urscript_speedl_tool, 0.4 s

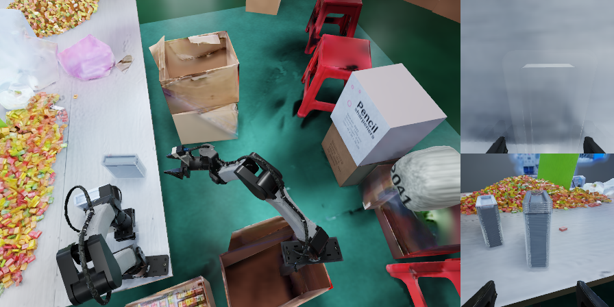R -271 892 492, -100 3 0, 0 2 100, 70. L -396 970 250, 2 100 -2, -22 2 97, 64. Camera 990, -2 86 52, 100 2 0

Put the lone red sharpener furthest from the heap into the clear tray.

speedl(in_tool([0.000, 0.000, 0.000, 0.00, 0.00, 0.00]), a=5) # right
rq_move(62) # right
speedl(in_tool([0.010, 0.045, -0.175, -0.05, 0.05, 0.20]), a=5) # left
rq_move(79) # left
